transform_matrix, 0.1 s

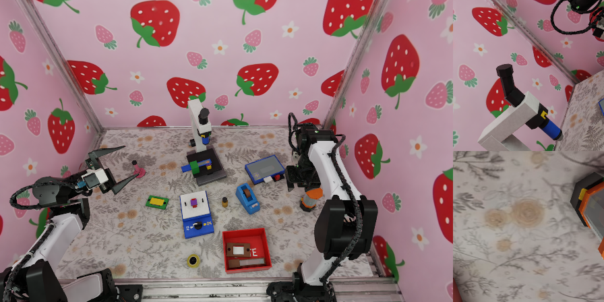R 288 -314 167, -1 0 -100, -2 -100 0, 55. L 277 209 342, 42 -90 13, -59 -37 -72, 84. Camera -141 -67 884, 64 -1 -77, -2 -100 -1
right matrix: 1.000 -0.022 -0.013 0.288 -0.022 -1.000 0.001 -0.314 -0.013 0.000 -1.000 0.167; gripper: 0.055
left matrix: -0.696 -0.586 0.416 0.277 -0.226 -0.371 -0.901 0.209 0.682 -0.720 0.126 0.342; gripper: 0.084

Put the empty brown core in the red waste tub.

right matrix: 0.982 0.118 0.146 0.310 0.112 -0.993 0.048 -0.270 0.150 -0.031 -0.988 0.163; gripper: 0.048
left matrix: -0.695 -0.587 0.416 0.277 -0.225 -0.372 -0.901 0.209 0.683 -0.719 0.126 0.342
